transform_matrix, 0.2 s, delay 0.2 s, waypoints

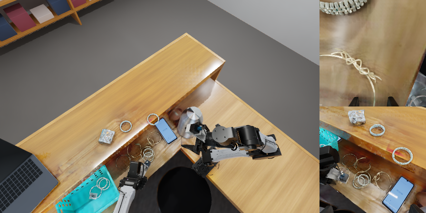R 146 -204 386, 72 47 -52, 54 -84 -1, 79. L 197 58 14, 6 -22 -97, -97 -24 -1, 32. Camera 68 21 1092, 34 -30 -89, -67 -75 0
right matrix: 0.439 0.541 0.718 0.146 0.275 -0.841 0.466 -0.204 0.856 -0.007 -0.517 0.386; gripper: 0.079
left matrix: 0.228 -0.971 0.065 0.197 -0.947 -0.237 -0.218 0.058 0.227 -0.012 -0.974 0.014; gripper: 0.032

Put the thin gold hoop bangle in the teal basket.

right matrix: 0.439 0.542 0.716 0.147 0.277 -0.840 0.466 -0.203 0.854 -0.006 -0.520 0.385
left matrix: 0.204 -0.978 0.050 0.196 -0.949 -0.210 -0.234 0.053 0.239 0.000 -0.971 0.012; gripper: 0.021
